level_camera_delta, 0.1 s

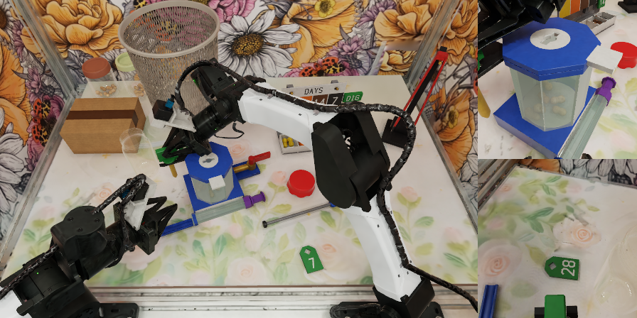R -175 550 441, -82 50 -27, -31 0 95, 11. L -168 577 317, 59 32 74, 78 0 -62, 31. Camera 721, -3 80 60, 100 3 0

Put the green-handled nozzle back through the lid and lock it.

R505480495495496498489 L500500500500500500499
